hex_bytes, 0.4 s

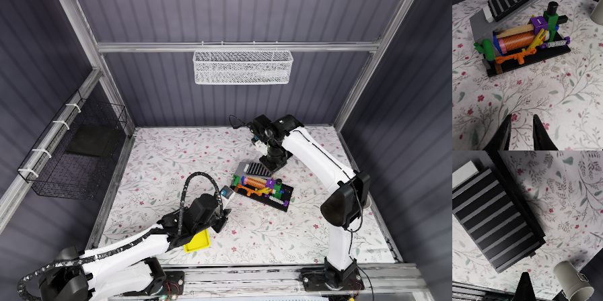R 184 672 465, 17 97 16, 79 -23 57, 0. L 0 738 331, 55 61 56, 71 0 -70, 24. Camera 872, 0 78 63, 100 0 0

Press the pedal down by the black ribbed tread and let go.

8048067FC8077F87F4FFF800800800800800800BF6
